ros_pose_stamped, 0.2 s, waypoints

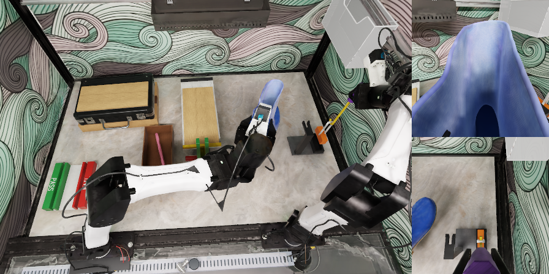R 327 -479 313, 69 2 -72, 1 -100 -1, 20. L 275 -200 280, 90 -42 -15, -42 -91 2, 50. Camera -124 -23 853, 52 -2 -85, -5 -100 -1
right_pose: {position: {x: 0.3272, y: -0.4791, z: 0.3133}, orientation: {x: -0.928, y: -0.004, z: -0.373, w: 0.007}}
right_gripper: {position: 0.0198}
left_pose: {position: {x: 0.2746, y: -0.2002, z: 0.2796}, orientation: {x: 0.740, y: -0.157, z: 0.636, w: 0.148}}
left_gripper: {position: 0.0496}

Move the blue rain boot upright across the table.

right_pose: {position: {x: 0.3272, y: -0.4791, z: 0.3132}, orientation: {x: -0.928, y: -0.004, z: -0.374, w: 0.007}}
right_gripper: {position: 0.0000}
left_pose: {position: {x: 0.2967, y: -0.1939, z: 0.2668}, orientation: {x: 0.763, y: -0.114, z: 0.631, w: 0.076}}
left_gripper: {position: 0.0066}
